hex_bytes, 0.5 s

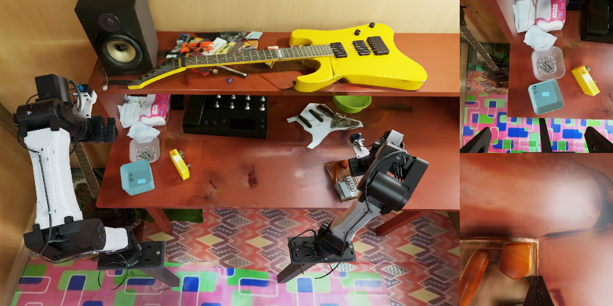R 464 933 485, -6 94 32, 98 0 19, 2. L -371 644 447, -1 89 46, 100 0 2, 95. Camera 958, 0 86 51, 100 0 0

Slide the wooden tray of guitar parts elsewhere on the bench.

75A81B9367F880E82AFFF800800800800800800000
